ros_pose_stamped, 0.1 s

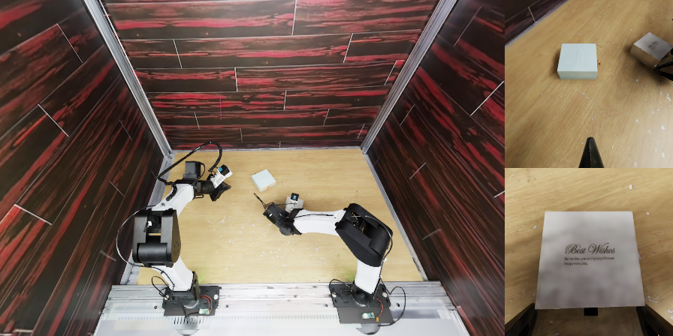R 309 -93 22, 61 -24 -76, -34 -94 1, 93. L 396 182 135, 38 -71 -59, -88 -47 1, 0. Camera -112 61 892, 63 1 -78, -1 -100 -3
right_pose: {position: {x: 0.3090, y: -0.0927, z: 0.0221}, orientation: {x: 0.923, y: -0.162, z: 0.343, w: 0.068}}
right_gripper: {position: 0.0932}
left_pose: {position: {x: 0.3960, y: 0.1816, z: 0.1351}, orientation: {x: 0.766, y: -0.456, z: 0.387, w: 0.235}}
left_gripper: {position: 0.0000}

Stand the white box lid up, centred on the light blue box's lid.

right_pose: {position: {x: 0.3187, y: -0.0995, z: 0.0220}, orientation: {x: 0.923, y: -0.159, z: 0.343, w: 0.066}}
right_gripper: {position: 0.0939}
